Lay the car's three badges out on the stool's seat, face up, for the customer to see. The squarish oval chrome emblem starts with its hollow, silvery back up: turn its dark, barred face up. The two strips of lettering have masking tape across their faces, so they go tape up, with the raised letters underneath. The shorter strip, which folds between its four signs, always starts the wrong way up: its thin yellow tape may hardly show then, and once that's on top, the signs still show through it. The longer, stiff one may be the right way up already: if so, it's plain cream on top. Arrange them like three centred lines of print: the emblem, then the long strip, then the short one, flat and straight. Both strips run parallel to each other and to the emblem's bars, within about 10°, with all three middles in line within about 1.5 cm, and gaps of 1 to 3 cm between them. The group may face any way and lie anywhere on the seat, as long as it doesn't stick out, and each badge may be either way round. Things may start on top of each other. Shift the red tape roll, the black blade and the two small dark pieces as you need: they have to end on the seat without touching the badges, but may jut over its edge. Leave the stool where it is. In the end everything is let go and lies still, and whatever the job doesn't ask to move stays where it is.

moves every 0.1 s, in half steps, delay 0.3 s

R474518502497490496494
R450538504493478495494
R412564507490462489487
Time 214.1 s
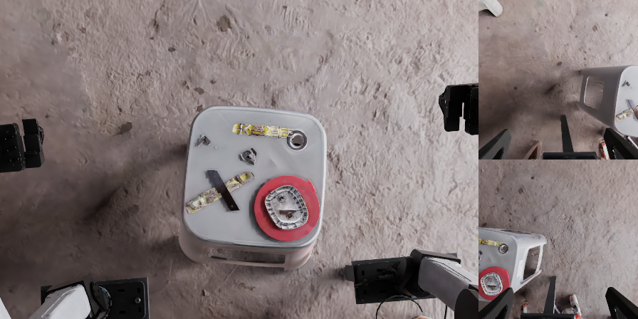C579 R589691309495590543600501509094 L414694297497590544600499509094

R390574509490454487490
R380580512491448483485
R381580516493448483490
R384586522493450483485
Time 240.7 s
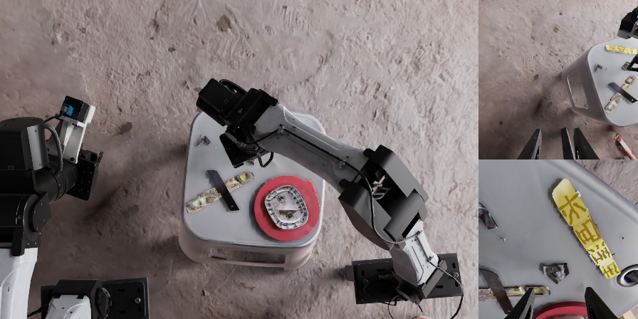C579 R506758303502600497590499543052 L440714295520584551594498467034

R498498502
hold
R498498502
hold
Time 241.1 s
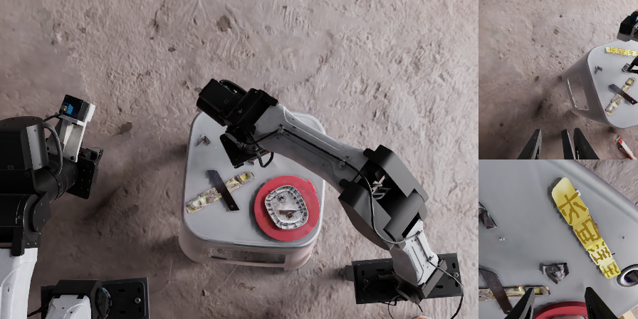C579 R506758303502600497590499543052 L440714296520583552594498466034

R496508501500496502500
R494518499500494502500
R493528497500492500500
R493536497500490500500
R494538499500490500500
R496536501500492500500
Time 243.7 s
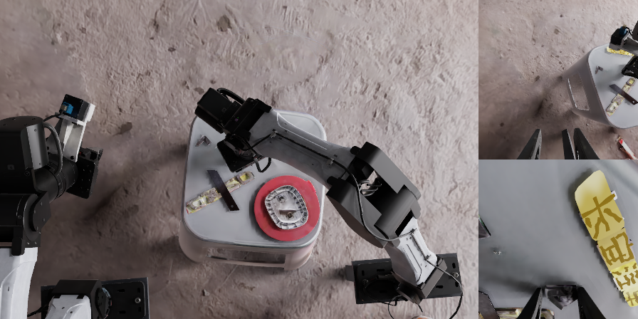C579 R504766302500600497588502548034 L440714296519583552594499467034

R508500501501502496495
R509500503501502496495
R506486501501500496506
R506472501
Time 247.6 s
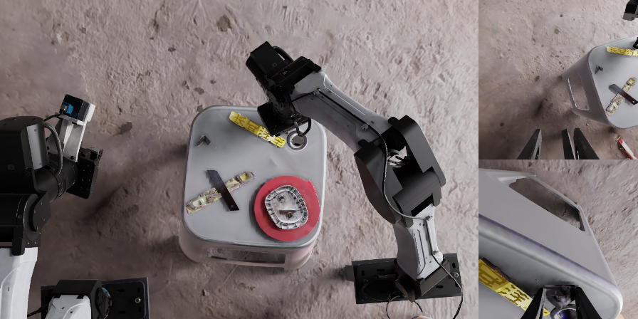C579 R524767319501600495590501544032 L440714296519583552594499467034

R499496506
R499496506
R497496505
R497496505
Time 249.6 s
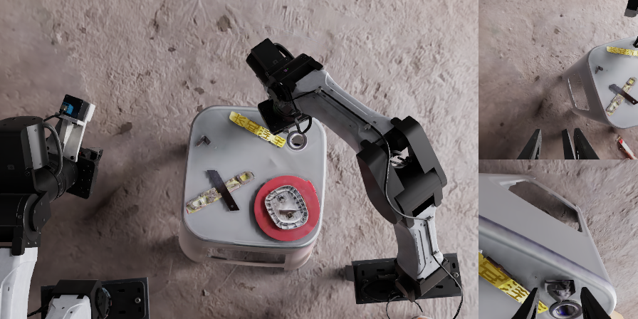C579 R524763321501600497590501543046 L440714296519583552594499467034

R421502368493494495489
R415520353491494493491
R422526358491500495493
R425524368493504495500
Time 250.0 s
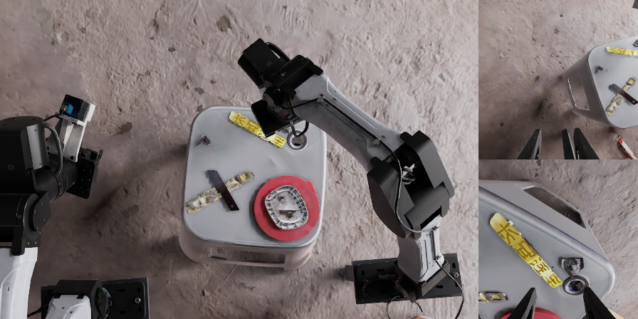C579 R515755312499600500588501547044 L440714296519583552594499467034

R432518385496506499500
R436516397498506498500
R452516424498508498500
R463518445498508498500
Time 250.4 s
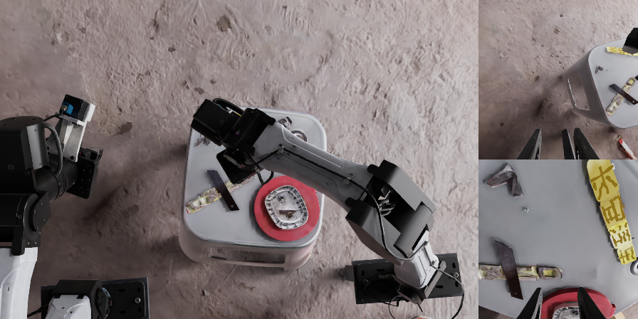C579 R501756291501600498585500552037 L440714296519583552594499467034

R481520470497508496500
R494524485495506495500
R500526490495504495500
R502528490495502493500
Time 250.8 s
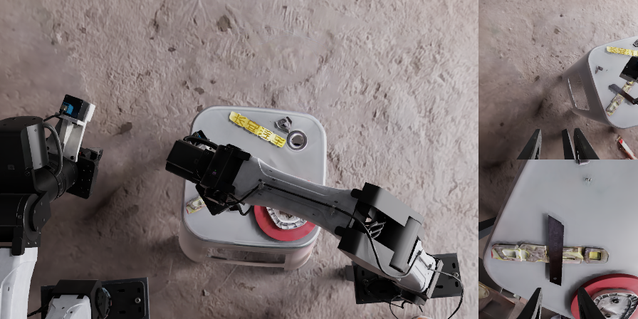C579 R494755281499600499586501551037 L440714296519583552594499467034

R502528490495502493500
R502528490495502493500
R503526491495502495500
R503518491
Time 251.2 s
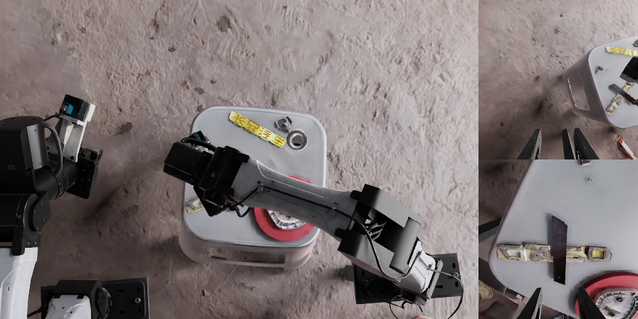C579 R494755281499600499587501550037 L440714296519583552594499467034

R499508492
R499504494
R499504496
R502504498
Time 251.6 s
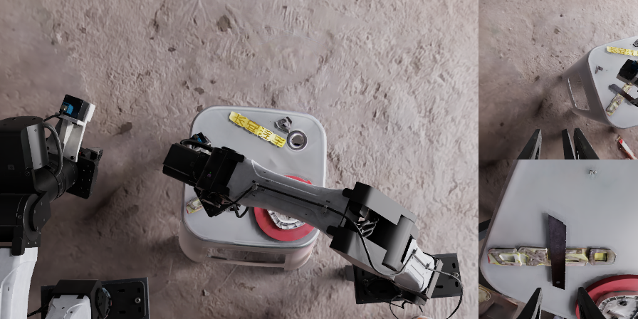C579 R494758280502600498587499549037 L440714296519583552594499467034

R502504500
R502504500
R504504499
R504504499
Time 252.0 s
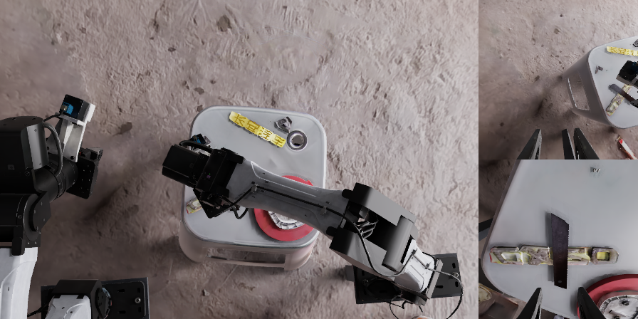C579 R494758280501600498587500549037 L440714296519583552594499467034

R504504499
hold
hold
hold
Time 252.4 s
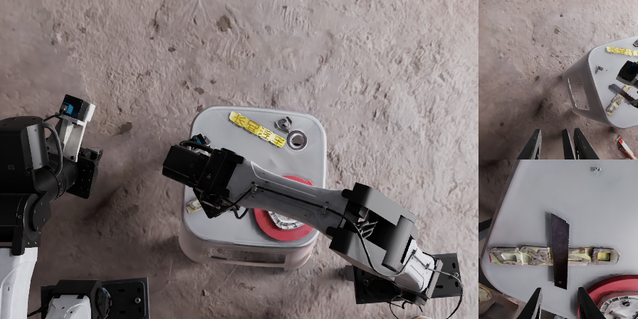C579 R494758280502600497587500549037 L440714296519583552594499467034

R502508500
R502516500
R502526500
R500534500
R498534500
R496530501
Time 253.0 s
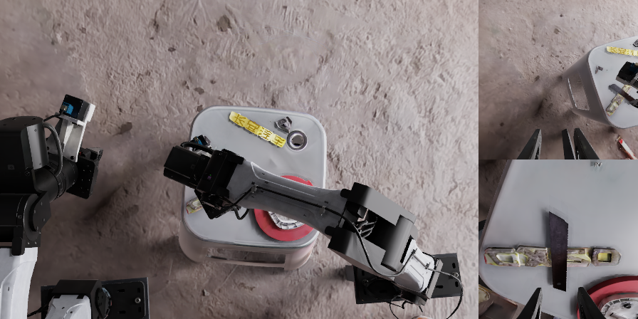C579 R495760279502600497587499549037 L440714296519583552594499467034

R492520501
R492514503
R492506503
R494504501
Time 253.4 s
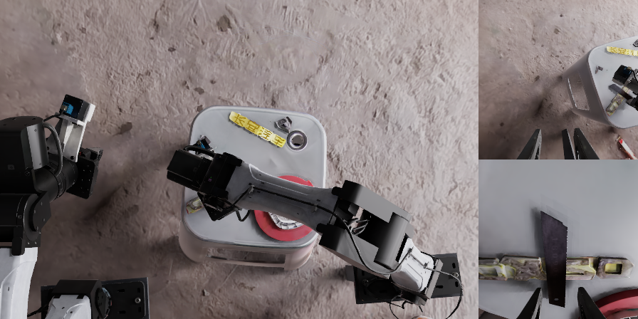C579 R496766279503600497587499549037 L440714296519583552594499467034

R496504501
R496504501
R498504500
R498504500
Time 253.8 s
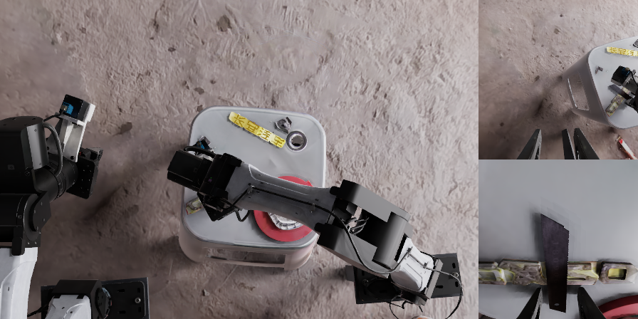C579 R495766279502600496587500549037 L440714296519583552594499467034

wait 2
R501502504
R503502504
R503502506
R503502506
R503502504
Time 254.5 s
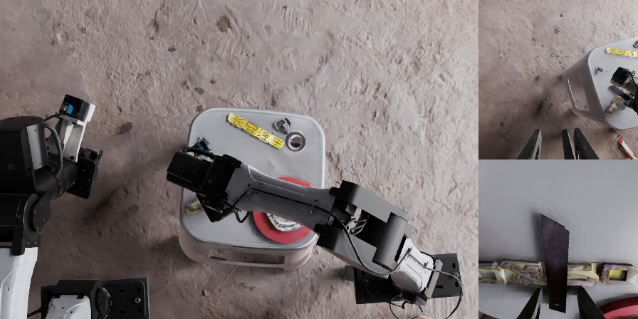C579 R495766278502600496587501549037 L440714296519583552594499467034

R503502504502500498462
R503502504502500498463
R507504505501500496483
R505502503501500496484
R504502501502500498484
R504502501
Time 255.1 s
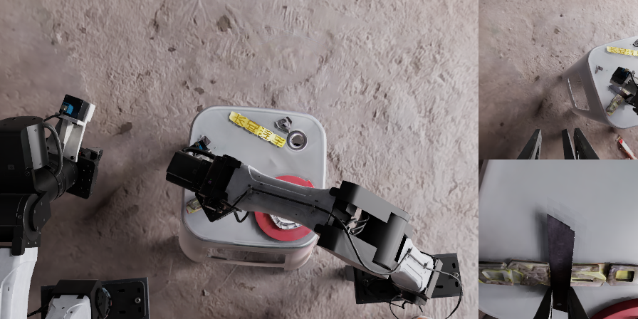C579 R494766279501600497587501549016 L440714296519583552594499467034

R504490501
R505476503
R514464486502492498490
R523452468502486498490
R539454437502474498490
R549454412500462498490
R542462407498458502490
R528468417499458508490
R511482450500472512490
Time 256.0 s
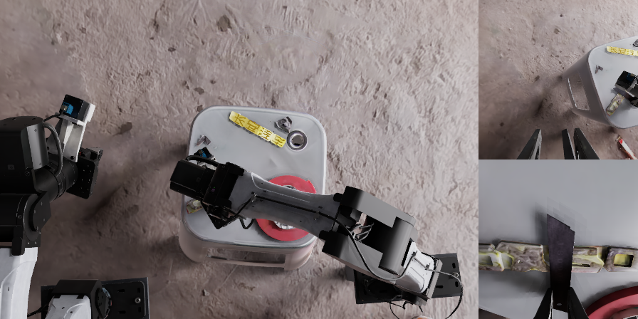C579 R500766272506600497583496556016 L440714296519583552594499467034

R492490477500484514490
R483492493500492514490
R485494494498492510490
R487494494497494509490
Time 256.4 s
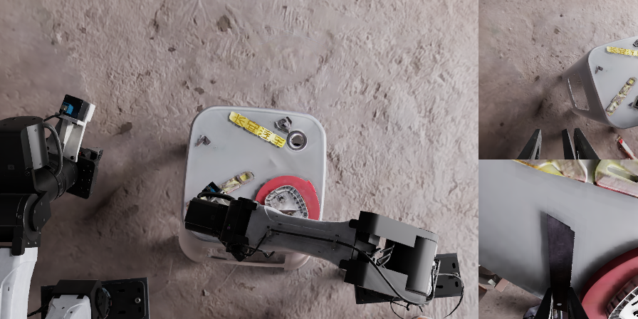C579 R506766262507600498573496568016 L440714296519583552594499467034

R489494496499494508490
R489494496499494506490
R490494498499494506490
R490492498499494506490
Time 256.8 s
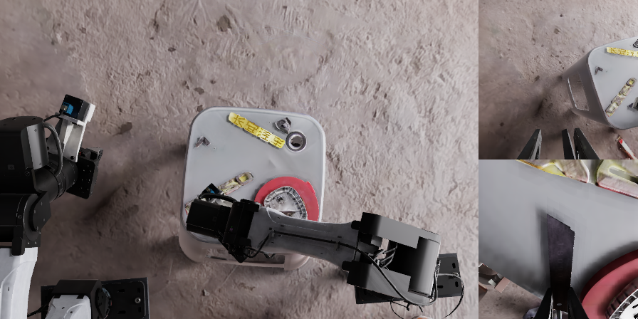C579 R506766261506600498573497568016 L440714296519583552594499467034

R491492497499496506490
R491492497499496506490
R492492499499498506490
R492492499
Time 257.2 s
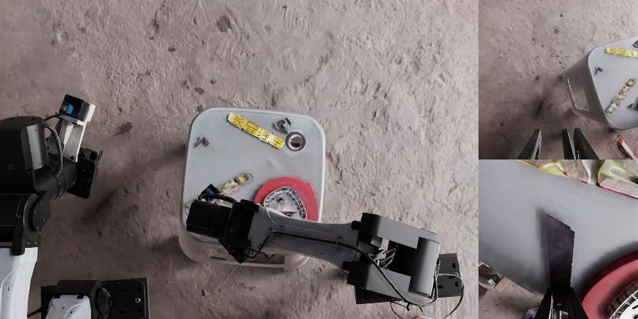C579 R505766261506600498572498569016 L440714296519583552594499467034

R494492499
R494492501
R494492501
R494492501
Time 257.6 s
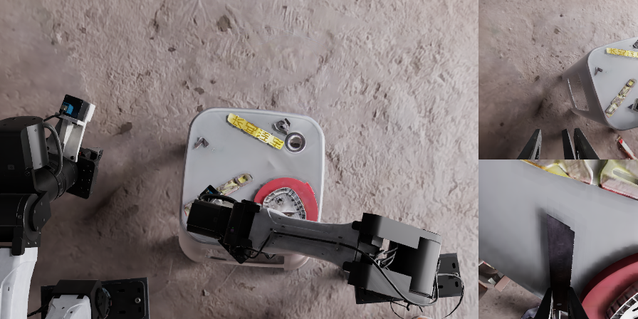C579 R505766261505600497572498570016 L440714296519583552594499467034

R494492501
R496494501
R498494498
R502494498
R504496497
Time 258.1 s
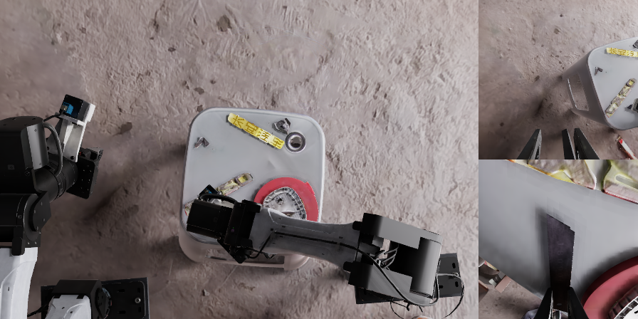C579 R504766261502600498571500570016 L440714296519583552594499467034

R504496497
R504498497
R504498497
R504498499
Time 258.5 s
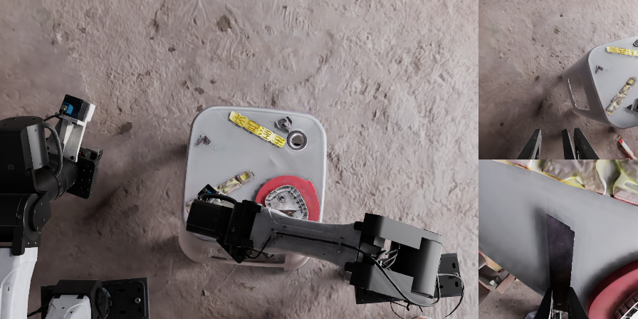C579 R504766261502600498571500570016 L440714296519583552594499467034

hold
hold
hold
hold
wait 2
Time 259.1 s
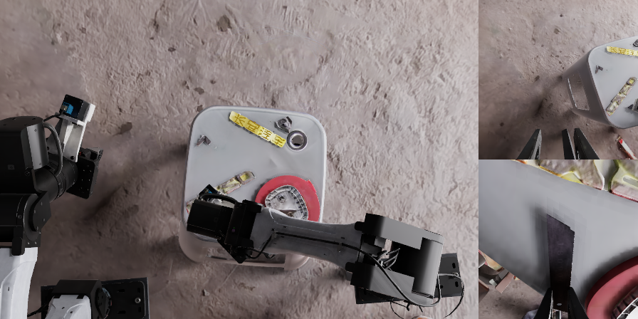C579 R505766261503600498571499570016 L440714296519583552594499467034

R496498501500500500514
R496500501500500500511
R498500500500500500509
hold
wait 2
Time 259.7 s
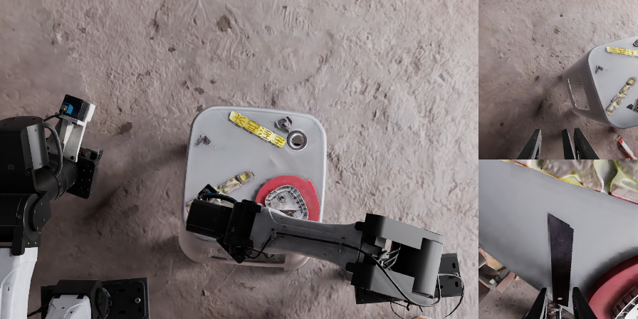C579 R504765261503600498571500570027 L440714296519583552594499467034

R502490500500500500505 L522520497495508505500
R502476500500500500505 L545540493489516510500
R502454500500500500507 L579572488480528517506
R500434502 L595590487475532522506
R534420525509504507500 L602598490476532526507
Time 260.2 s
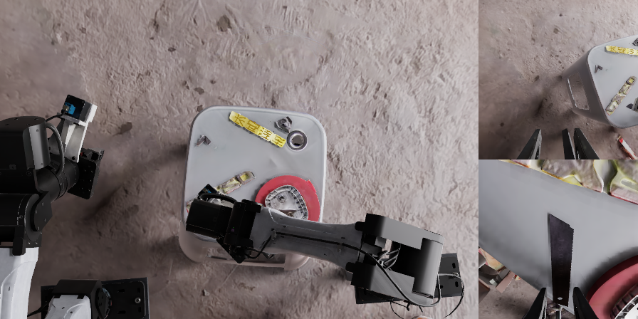C579 R505765261503600498571499570031 L443716294521585549592499462034

R572414548516508510500 L602598492478532528505
R607416566522510511500 L600596495480530527506
R622424580526512510500 L603594496480530525500
R622432582528510510500 L605594498480532525500
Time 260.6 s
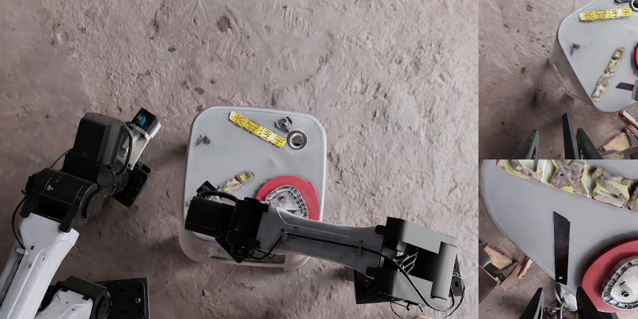C579 R506753263497600500573502569034 L461732289519594527580501440041

R618438581529508508500 L609586501481534523500
R615438579529506508500 L606570506487532518500
R613438578529506506500 L596562506488528516500
R613438578527504506500 L569544504492522511500
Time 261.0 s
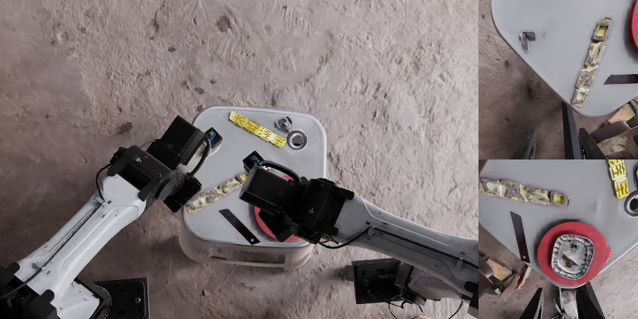C579 R525738275487598513579503561034 L478751285507599507565501424044

R611440576527504506500 L549532505493516509500
R608440572525502506500 L525514502497510507500
R600436570524498511500 L510504502499506504500
R582436562522494511500 L502498500499504504500
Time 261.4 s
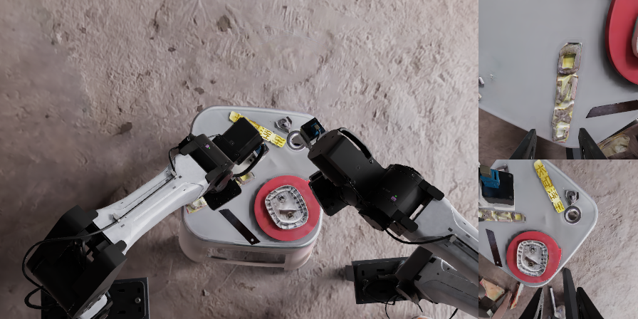C579 R546724290481593532586500551034 L491761285501600499554499416044

R564434561522490513500
R537448545520486511500
R522462535516486510500
R503478522511486506500
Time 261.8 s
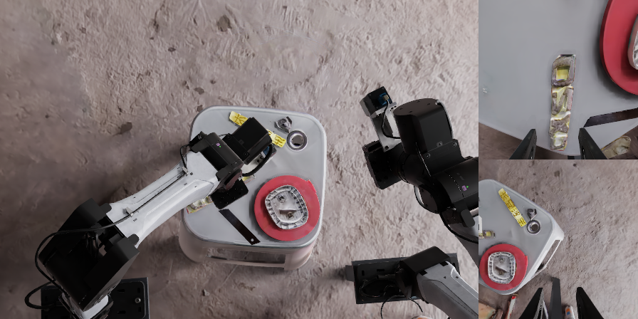C579 R562716299480589541590500544034 L492761285501600499553499415044

R495486517509488505500 L495502497
R490490514507490503500 L496502499
R492492513505494503500
R494492513505496503500
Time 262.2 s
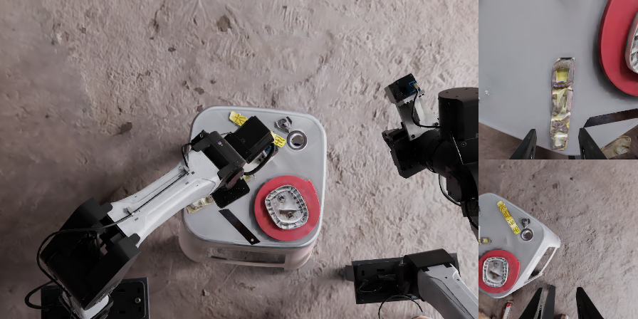C579 R565712302475586544588501548035 L493761285500600499552499415044

R494492515505498503500
R496494513
R496496513
R498496510
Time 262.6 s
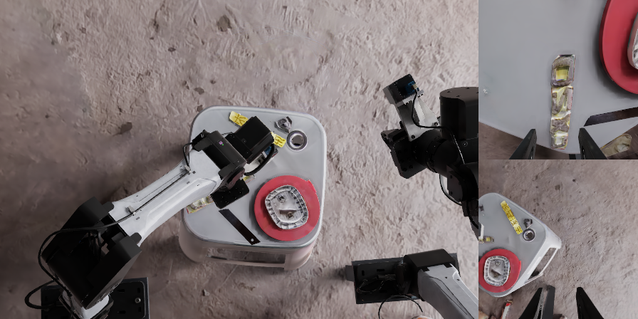C579 R565712302474586544587501549034 L492761285499600499552499415044

R499496506
R501496504
hold
hold
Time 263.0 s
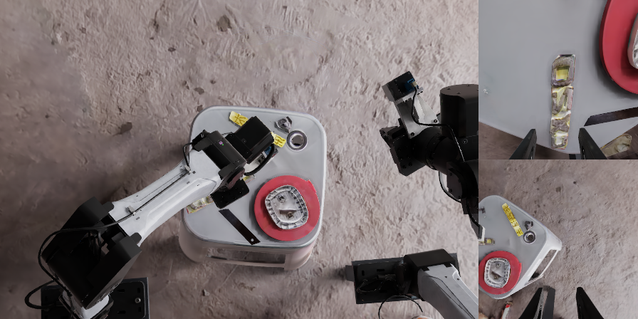C579 R564712303473585545587501549035 L492761285499600499552499415044

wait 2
L506508501
L512518500500502500500
L516532500500504500500
L518538499
L514536502
